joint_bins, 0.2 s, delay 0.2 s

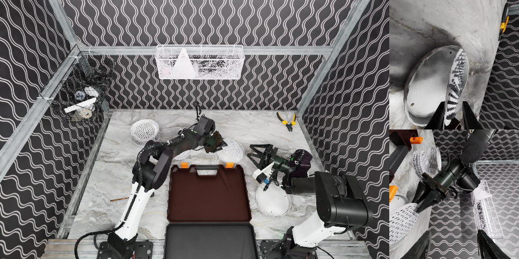R joints -7 93 26 66 -67 -91, 340 -191 173, 50 86 -1, 2 0 100, 61. L joints -34 135 103 -16 31 -60, 447 -95 63, 19 -74 -64, 15 -62 77, 25. Camera -123 48 879, 64 0 -77, 0 -100 0

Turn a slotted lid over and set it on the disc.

128 128 128 128 128 128 165 130 118 124 120 127 131 68
